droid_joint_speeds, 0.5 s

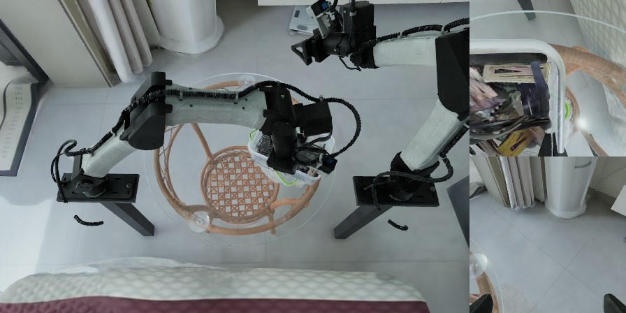R joints 23 97 52 13 -18 -10, 413 -173 129, 63 59 -50, 68 -74 -1, 89. L joints -83 137 122 -63 9 31, 35 -117 66, -12 -24 -96, -90 43 1, 2. Camera -294 8 811, 44 2 -90, 2 -100 -2

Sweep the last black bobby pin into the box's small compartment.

[0.00, 0.00, 0.01, -0.01, 0.00, 0.00, 0.05, -0.01, 0.00, -0.01, 0.01, 0.01, 0.00, 1.00]
